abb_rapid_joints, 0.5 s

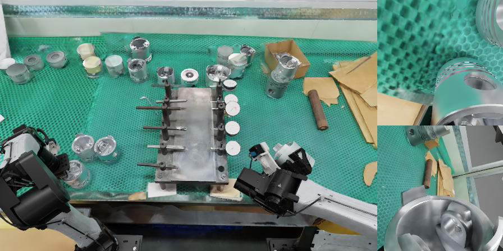R joints 57 70 48 -70 75 20, 232 -253 223, 80 -54 -27, 4 -40 92, 84. L joints 42 98 66 -58 1 18, 222 504 70, 0 -1 -100, 40 -92 1, 12. Camera -82 47 857, 56 1 -83, 2 -100 0
T_ROB_R: MoveAbsJ [56.8,69.9,47.9,-70.2,74.6,20.4], vmax, fine, tool0;
T_ROB_R: g_MoveTo 84.4;
T_ROB_L: MoveAbsJ [41.6,97.9,66.0,-58.5,0.7,17.8], vmax, fine, tool0;
T_ROB_L: g_MoveTo 11.9;

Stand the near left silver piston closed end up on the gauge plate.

T_ROB_R: MoveAbsJ [15.5,93.0,54.5,-50.9,80.3,65.4], vmax, fine, tool0;
T_ROB_R: g_MoveTo 42.8;
T_ROB_L: MoveAbsJ [41.2,93.9,73.9,-73.8,1.0,18.2], vmax, fine, tool0;
T_ROB_L: g_MoveTo 0.0;
